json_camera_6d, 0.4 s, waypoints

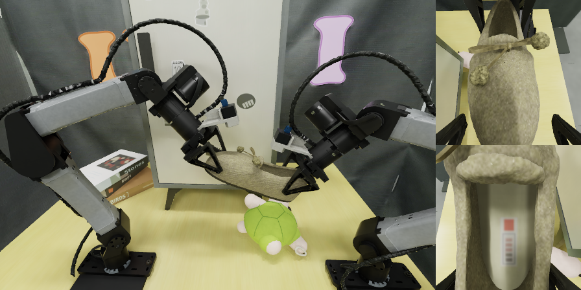R 167 92 558, -68 64 36, 11 -40 91, 74. L 5 34 544, 68 71 19, -14 38 -92, 93. Camera 555, -3 -91 -41
{"right": {"position": [0.167, 0.092, 0.558], "rotation": [-0.722, -0.662, -0.202, 0.107, -0.395, 0.912], "gripper": 0.074}, "left": {"position": [0.005, 0.034, 0.544], "rotation": [0.721, -0.594, -0.357, -0.143, 0.377, -0.915], "gripper": 0.093}}

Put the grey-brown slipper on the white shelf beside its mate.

{"right": {"position": [0.167, 0.092, 0.559], "rotation": [-0.720, -0.664, -0.200, 0.112, -0.396, 0.911], "gripper": 0.034}, "left": {"position": [0.023, 0.046, 0.555], "rotation": [0.715, -0.605, -0.350, -0.104, 0.404, -0.909], "gripper": 0.093}}
